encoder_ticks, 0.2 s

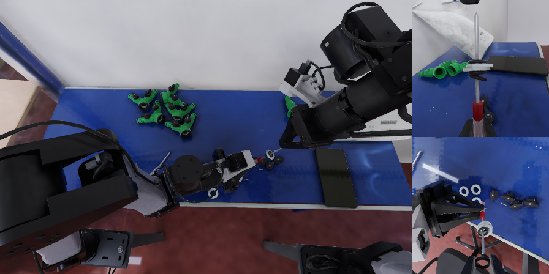R joints 23 84 79 -76 -21 6, 229 -142 185, -2 39 -92, 31 -87 -37, 14. L joints -59 117 31 80 9 8, 216 -91 79, 37 -92 -13, -92 -36 -14, 10. Camera 58 0 549, 43 6 -90, 7 -100 -4
2311,3002,2943,1182,1812,2120,14,1380,3383,2402,2956,2148,2140,10

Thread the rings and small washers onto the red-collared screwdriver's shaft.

2314,3004,2927,1185,1812,2116,8,1384,3384,2402,2957,2147,2137,0
